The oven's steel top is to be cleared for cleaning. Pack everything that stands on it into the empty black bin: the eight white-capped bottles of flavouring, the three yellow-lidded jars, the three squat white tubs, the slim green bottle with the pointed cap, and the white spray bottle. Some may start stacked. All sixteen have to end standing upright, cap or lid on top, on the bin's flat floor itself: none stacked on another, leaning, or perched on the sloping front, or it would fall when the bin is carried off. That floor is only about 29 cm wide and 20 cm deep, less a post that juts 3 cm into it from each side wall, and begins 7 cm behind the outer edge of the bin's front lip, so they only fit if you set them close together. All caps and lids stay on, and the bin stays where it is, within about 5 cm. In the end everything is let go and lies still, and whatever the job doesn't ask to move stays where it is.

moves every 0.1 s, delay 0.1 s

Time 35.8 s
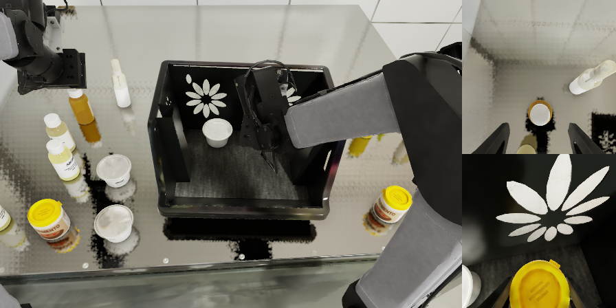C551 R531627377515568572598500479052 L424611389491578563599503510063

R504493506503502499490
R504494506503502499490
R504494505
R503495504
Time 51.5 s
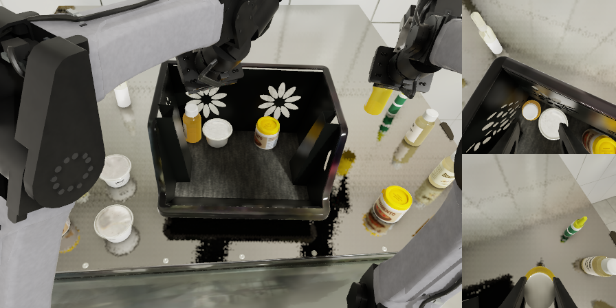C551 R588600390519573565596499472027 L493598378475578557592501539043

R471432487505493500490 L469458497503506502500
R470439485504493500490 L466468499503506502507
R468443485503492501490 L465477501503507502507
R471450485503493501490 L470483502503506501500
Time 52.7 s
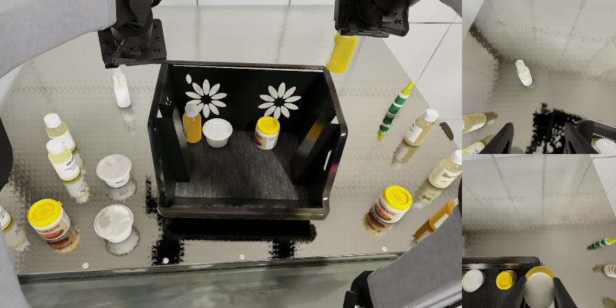C551 R556572385501573569600500500027 L461594387478574563596505527055

R467491480503497501490 L475501530511507499500
R469500481502498501490 L476504531510507499500
R471505484502498500490 L479512531509506500500
R471504489504499501490 L480519531507506500500
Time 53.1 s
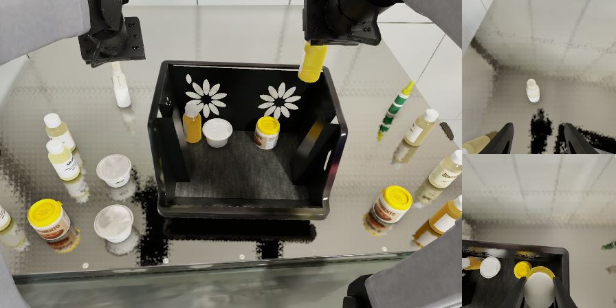C551 R543576381495575566600500508027 L451596394481570569597503524055

R472502494506499501490 L486520526506505500500
R473501497508499502490 L490516522506505499500
R474501501509500502490 L495510518506504499500
R474503504509500503490 L498507516506503499500
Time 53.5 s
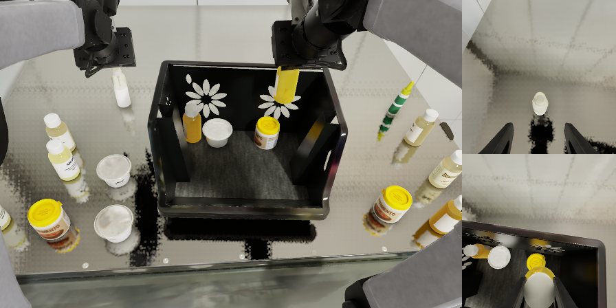C551 R532586377491578562599499515027 L445604400482569570598504521055

R474504507509500503490 L499504512505502499500
R476506509508500503490 L499503509504502499500
R483502510507501503490 L499501506503501499500
R486505511506501502490 L498500505503501499500
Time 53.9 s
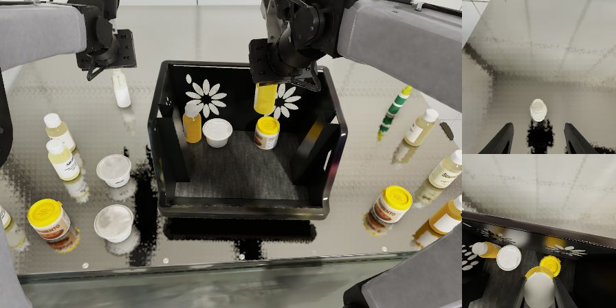C551 R524592377488576563598499520027 L445605402484567572598503519055

R488505510506502502490 L498501504
R488506509506502502490 L498501505
R491503508505502502490 L498501504
R493500509505502502490 L499501503
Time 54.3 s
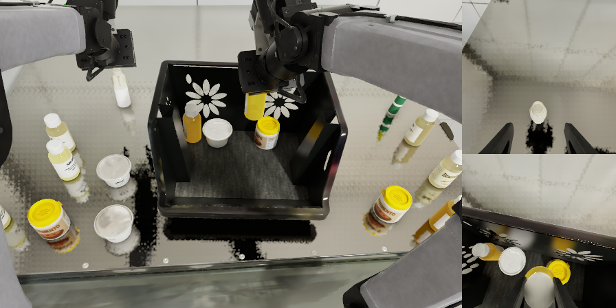C551 R520598378486576564598499522027 L445605403484566573598502519055

R495497509505503502490
R495498507505502502490
R495499506504502502490
R496500505504502501490
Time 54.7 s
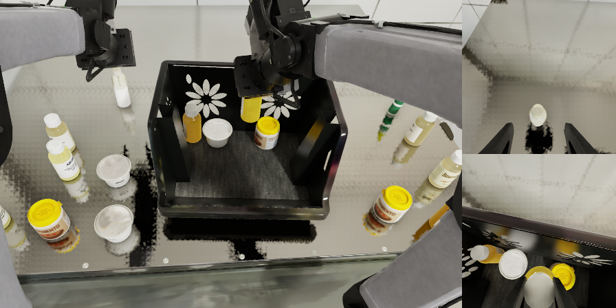C551 R519600379485575564597500522027 L445605404485565574598502519055

R496499506504502501490
R496500505504502501490
R497497505504503501490
R498494505504503501490
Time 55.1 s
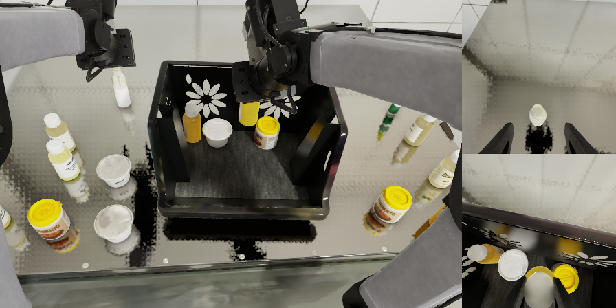C551 R518603379485575564597500523027 L445605404485565574598502519055

R498492505504503501490
R499491505504503502490
R499492505504503501490
R499492504503503501490
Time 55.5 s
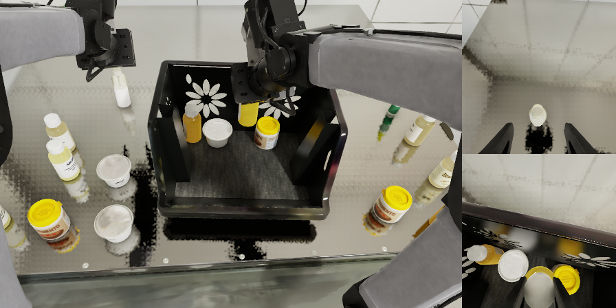C551 R518603380485575565597500523027 L445605404485565574598502519055

R500493504503502501490
R500494503
R500495503
R500496502
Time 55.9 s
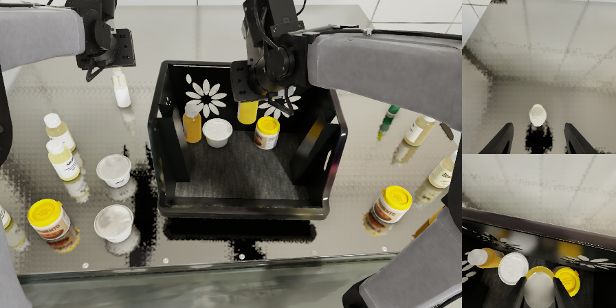C551 R517602380486573566598500521027 L445605404485565574598502519055

R500497501
R500497500
R500497500
R500497500
R500497500
R500497500
R500498500
R500498500
R500498500
R500498500
R500498500
R499503501 L499508502
R499509502 L498515506
R499515503 L497525510
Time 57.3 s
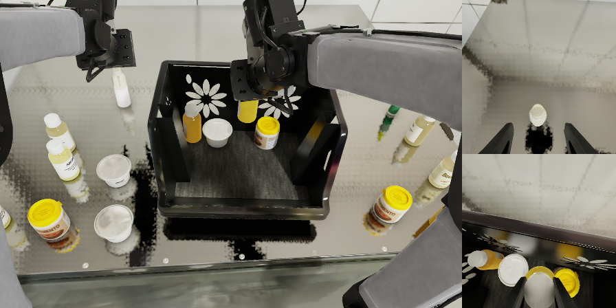C551 R517602381486573567598500521027 L445606404485566574598502519055

R499522502 L497529514
R500528501 L498524515
R500531501 L499516515504500500500
R499532502 L500507514505501500500
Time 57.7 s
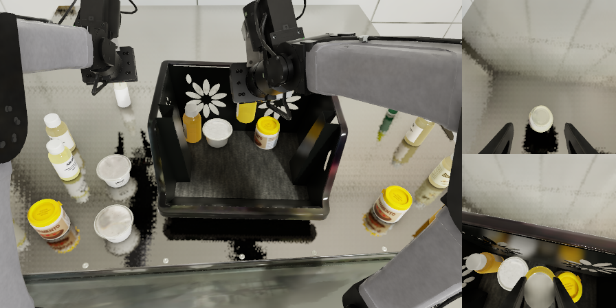C551 R517604381485571569598500521027 L444617406484569571598503519055

R500532501 L500503513505501500500
R500531501 L500499511505501500500
R500530500 L501497509504500500500
R500525500 L501494507504500500500
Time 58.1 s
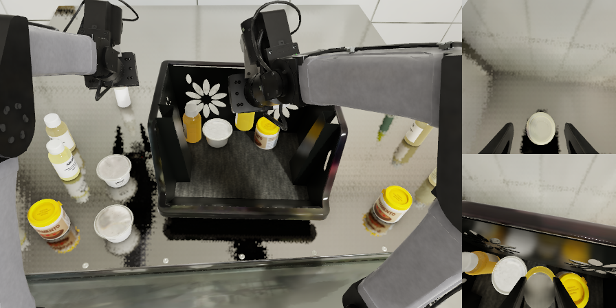C551 R517610382485572568598500521027 L443621408484568571598503519055

R500524500 L502492507504500500500
R500522500 L502492507504500499500
R501524499 L502492507504501499500
R501523498497500499490 L502493506504501499500
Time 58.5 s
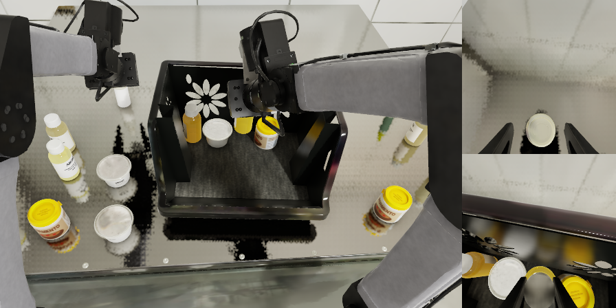C551 R516613382485571569598501520027 L443621408484568572598503519055

R502524497497500499490 L501494505503500500500
R501523498497500499490 L501495503
R501523497497500499490 L501497502
R501522497497500499490 L501498501
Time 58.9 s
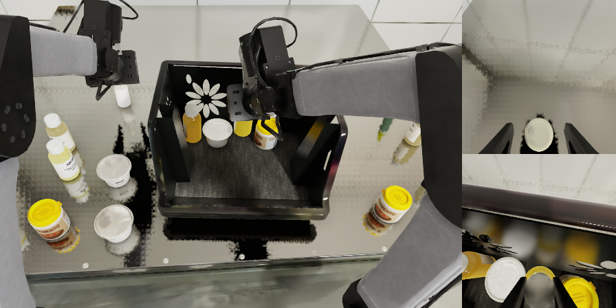C551 R516615383485571569598501520027 L443620409485566573598502519055

R502519497497500499490 L501498501
R502517497497500499490 L501498501
R502516497497500499490 L501498501
R502517496496500499490 L501498501
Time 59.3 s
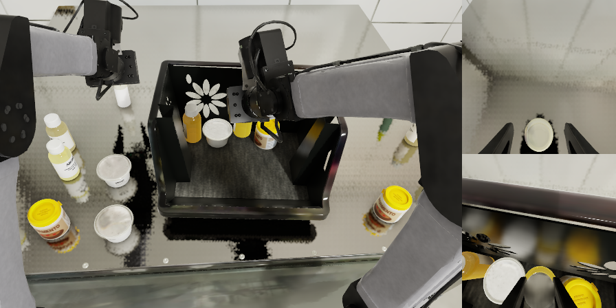C551 R516616383485570569598501520027 L443620409485566573598502519055

R502517496496500499490 L501498501
R502515496496499499490 L501498501
R501510497
R499503499
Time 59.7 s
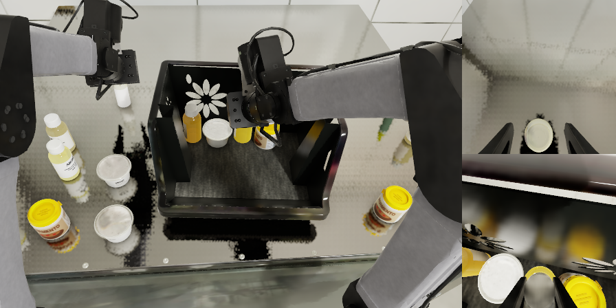C551 R517620382486573567598500520027 L443620409485566574598502519055

hold
hold
hold
R499500500500500500514 L500501500500500500460
R500500500500500500513 L500501499500500500460
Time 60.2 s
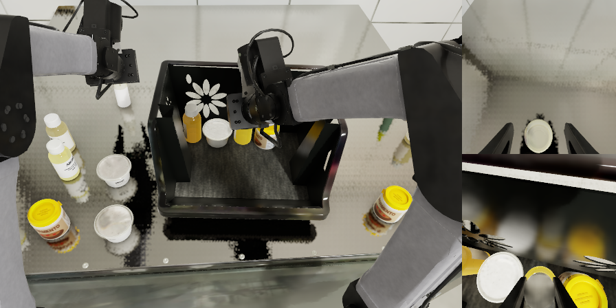C551 R517621382486573567598500521027 L443619409485566574598502519046

R500500500500500500512 L500501500500500500464
L500501499500500500482
R501502498 L500501499500500500483
R501502498 L500501499500500500483
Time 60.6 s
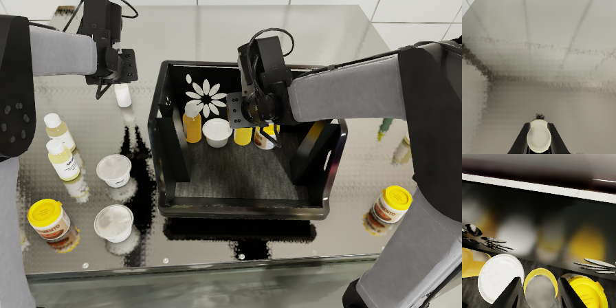C551 R516620382485572568598500521039 L443619410485566574598502519018

R501502498
R501494495 L500493499
R502486493 L500484499
R506471490 L502470497
R510456488500501499500 L503455495499499500490
R519437492502504500500 L509440487500498499490
R528429495502506501500 L513427479500496499490
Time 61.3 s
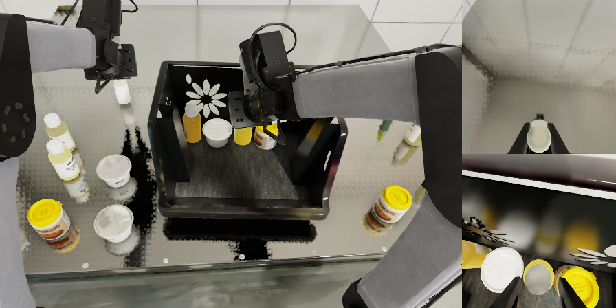C551 R518616380486574566598500521039 L444616410485567573598502519018

R537438495500508500500 L519419469500494499490
R530462492498505499500 L512433474501493500490
R529472488496504498500 L509435470500491500490
R526478488496504498505 L505447468498489500490
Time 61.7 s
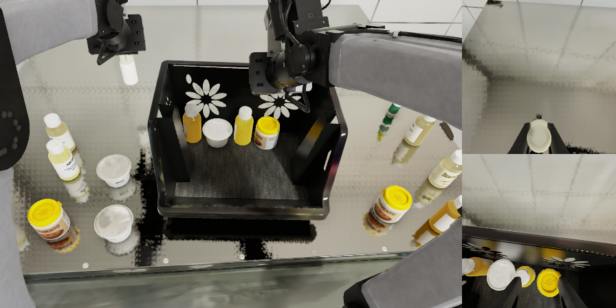C551 R526598381490571570599501513039 L452598406486566574598501518018

R528472491498504499505 L505448465497488501490
R527466493500504500500 L505444464498488501490
R529468493500504500500 L508441463499489501490
R530471493500504499500 L507441462500489500490
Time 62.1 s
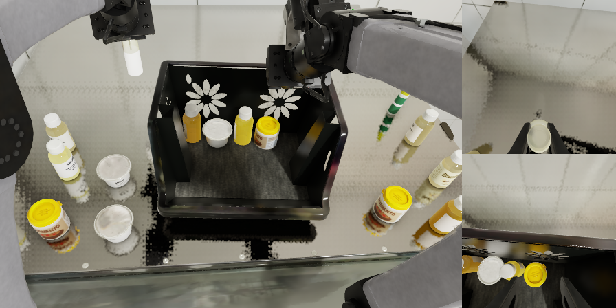C551 R534594381494573568600501507043 L457588402482568571597501524018

R529476492500503499500 L503448462499489501490
R533477492500504499506 L503452459499489501490
R537476493500505500506 L504453458499489502490
R542476494500506500506 L508459456499489502490
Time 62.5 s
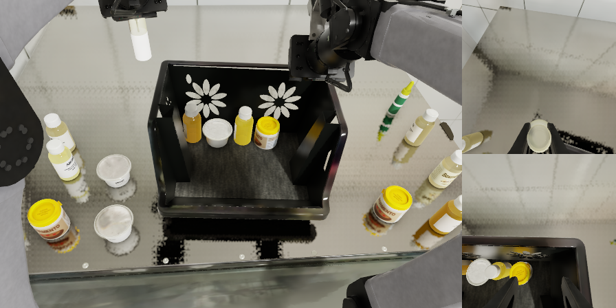C551 R545591381499574567600500501047 L464575396480568570596500528018

R543478494501506500500 L510462455499488502490
R542482493500505499505 L512475454498487502490
R541485493500505499500 L512485454497486503490
R540487494501505499500 L512499457497485504490
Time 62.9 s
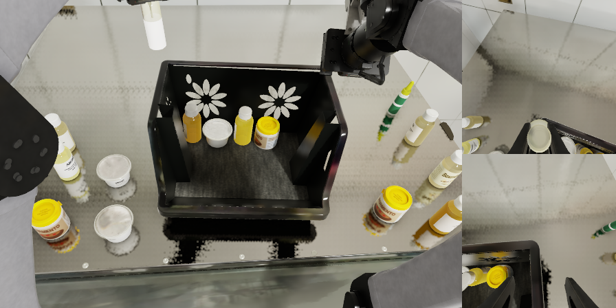C551 R560589381506575566600500491053 L474564387478567571595497532018

R540490495501505500500 L512506459497485504490
R540494496500504500505 L512512463498484505490
R540497497500504500505 L511516465498483505490
R538500499500504500500 L510521467498483506490
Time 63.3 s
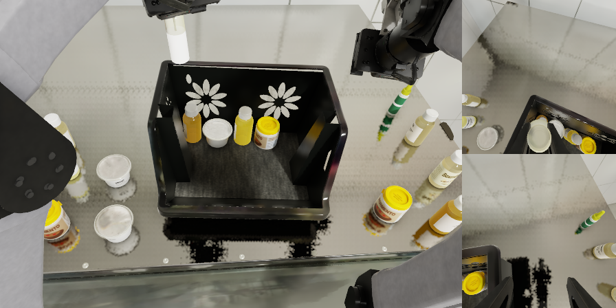C551 R574589380512575565598500482057 L485565377474568568592496539018

R538504502499504500500 L508524469498483506490
R538506504500504500500 L506525471500483507490
R539505505501504499500 L504526472500484507490
R539504507502503499500 L501532475500485508490
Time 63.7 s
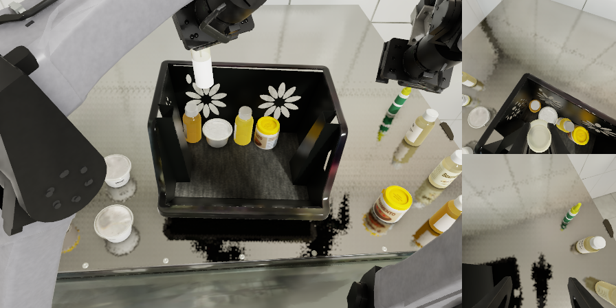C551 R588593379516578561597500474058 L495572369469569565588495548018

R539505508502503499500 L499536477499485509490
R539507509502503499500 L496538481500486509490
R539508509503504499500 L494539485500487509490
R538509510503503499500 L489539488501489509490
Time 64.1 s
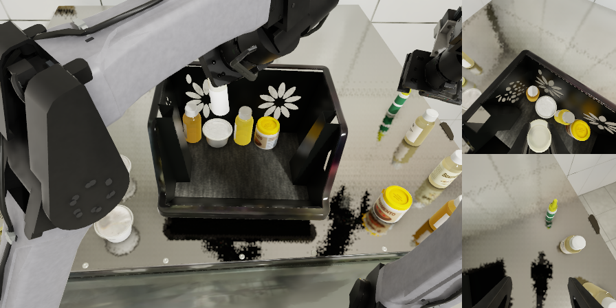C551 R601599379519579558595500468058 L501584364463570561583496556018

R538510511503503498500 L488538493502490509490
R535512512503503498500 L487538499503491508490
R532512512503502498500 L487535503504493507490
R522504511504501498500 L487524503504495507490
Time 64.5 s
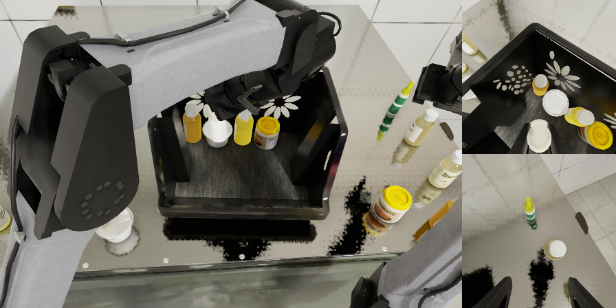C551 R612607379522580555593500462058 L501599362456571556579500562018

R517500511504500498500 L485519504504496507490
R512497511504500498500 L484515504504496507490
R511498510504500498500 L482516504503496507490
R510498508503500499500 L481511503502496508490
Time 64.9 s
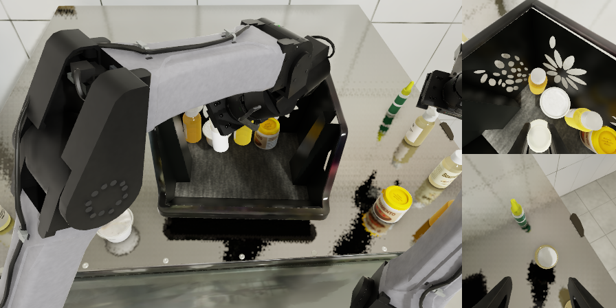C551 R616611381524580555592500461058 L502607364457570557578497563018

R509498507503500499500 L479509503502497508490
R508499507 L479508502502497508490
R507500507 L478508501501497509490
R506500507 L479504501501497509490
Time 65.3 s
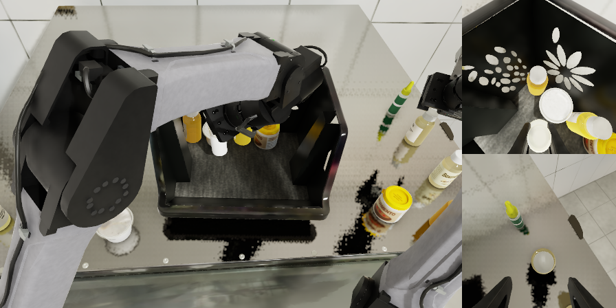C551 R618612382524580556592500460058 L501612365456570557577496564018

R505498505 L480503501501498509490
R504497504 L479505500500498510490
R504497504 L478507499500498510490
R503497503 L479504499499499510490
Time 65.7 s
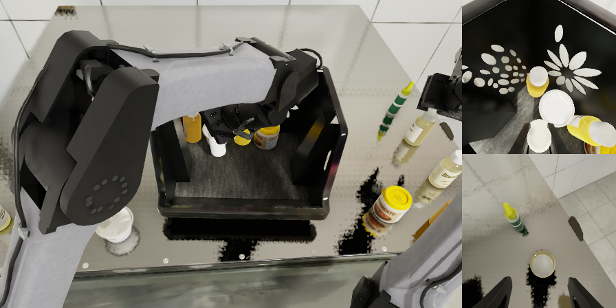C551 R619613382524579556592500460058 L500613366457570557576494564018

R503497503 L479502498499499511490
R503497503 L481498497499499511490
R502497503 L481498496499499510490
R502497503 L481498496499499511490
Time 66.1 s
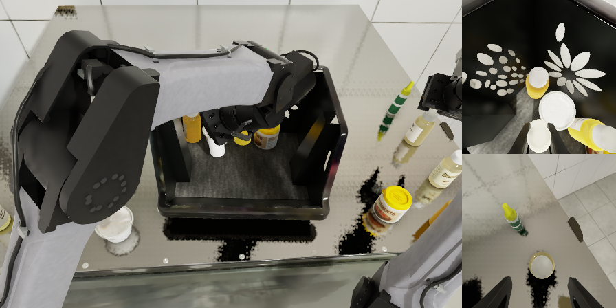C551 R619613382524579557592501460058 L500615367457570557576494564018

R501497502 L481498496499499511490
R501498501 L483497497499498509490
L486496497499499507490
L490498496498499506490
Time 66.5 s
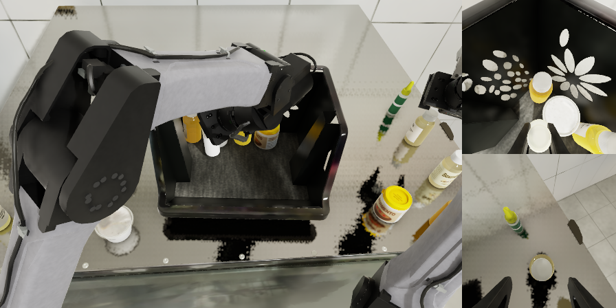C551 R619612383524578557592500461058 L497615367454567558576497565018

L493499495498500504490
L497499496
L499500497
L501499498
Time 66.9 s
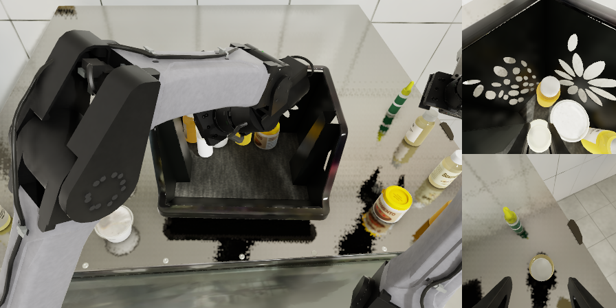C551 R619612383524578557592500461058 L495614366450566557576501565018

L501499499
L501498500
L502499500
L502499500
L502498500
L502499500
L502499500
L502499500
R501507502 L497501504
R502514504 L494504507
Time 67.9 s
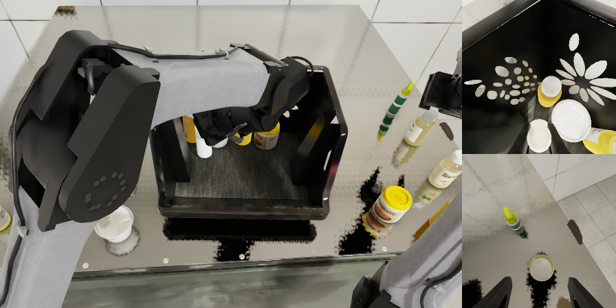C551 R619612383524578557592500461058 L495615366450566556576502565018

R503515504 L493504508
R502517504 L493504510
R501516502 L496502511503499497490
R500515502 L498502511503500497490
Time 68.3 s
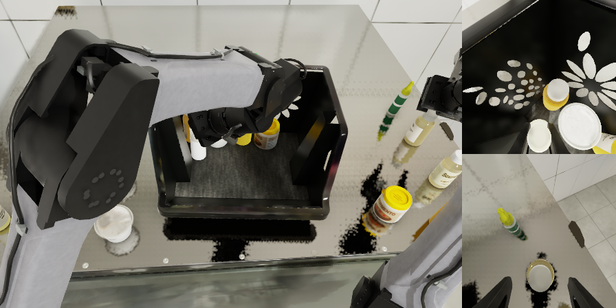C551 R621615385525578558592500460058 L492616367448566555576506565018

R499516500 L498502511503500497490
R498517499 L497503511503500497490
R498518499 L497503510503499497490
R497520498 L497504510503499497490
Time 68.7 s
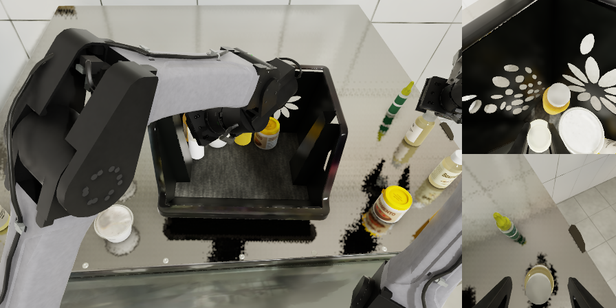C551 R622617387525577559592500460058 L491617368448566555576506565019

R496519496 L499503509503500497490
R495516495 L500502508503500497490
R495513494 L502501507503500497490
R495513494 L502499507503500496490
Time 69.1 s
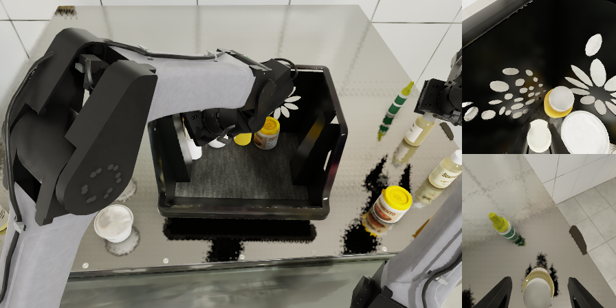C551 R622618388525577559592500460058 L489619369448565555576506565019

R494513494497500501500 L502499507503499496490
R495511495497500501500 L502499506503499496490
R497507497 L502499506503499497490
R498503499 L502499504502500497490
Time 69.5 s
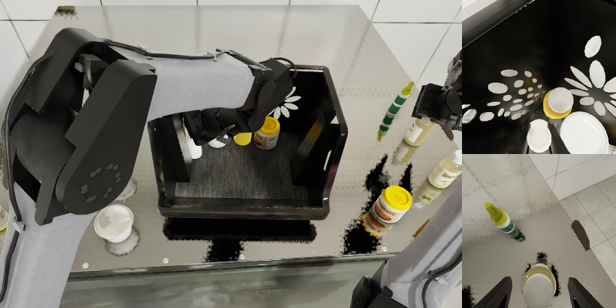C551 R621621386525578558592500460058 L489619369448565555576505565019

R498502499 L502499502
hold
hold
hold
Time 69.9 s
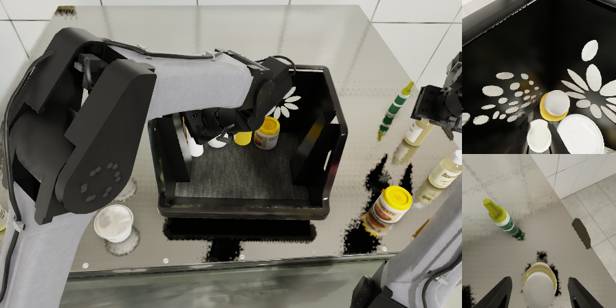C551 R621622386524578557592500460058 L490619370449565556576503565019

hold
hold
R501499500500500500460 L500499499500500500518
R501499500500500500460 L500499499500500500518
R500499500500500500460 L500499499500500500516
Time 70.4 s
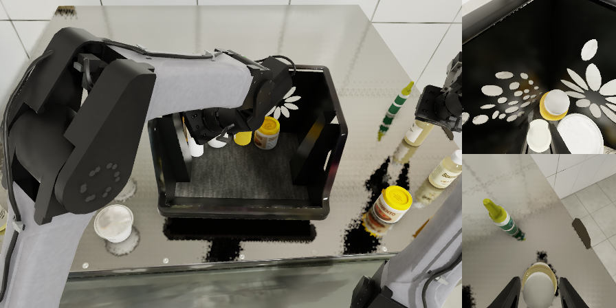C551 R621622386524578557592500460034 L490619370450565556576502565027

R500499500500500500474
R500500500500500500474
R500499500500500500474
R500491500 L502493497
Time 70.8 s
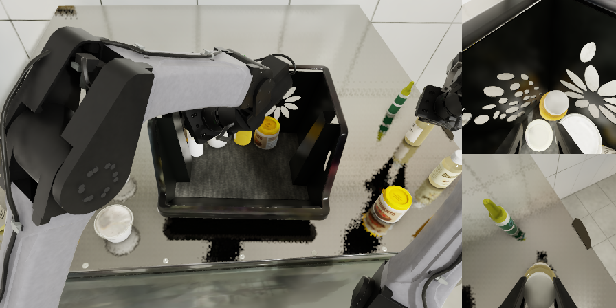C551 R621622386524578557592500460027 L490618370450565557576502565036

R500482500 L504485495
R495468499 L509471491
R490453499 L511457488
R479441498 L509440492500503498500
R469430499503501498490 L503432494499506499500
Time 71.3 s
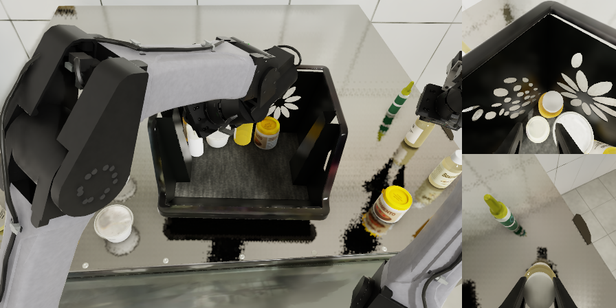C551 R620620385523581554592500461027 L492611370451565557576501565036

R462427498505502498490 L490436496497508499500
R461431496505503499490 L481444498494511501500
R464439492504505500490 L470462498492511502508
R466445490503506500490 L466474499492511502508
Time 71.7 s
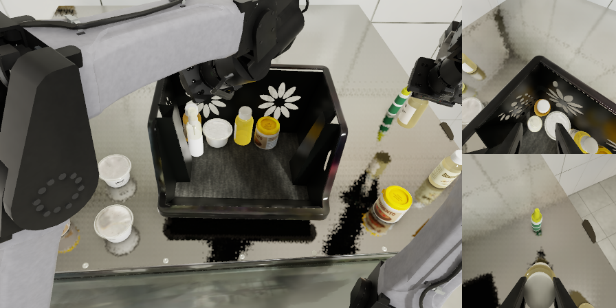C551 R608606386522580555593500463027 L490591370458566562581497559037

R476454491503505500490 L476486498493510502500
R476453491504505499490 L478497497494510501505
R475450491504506499490 L480502500495510500505
R478451492505505499490 L482503502497508499500
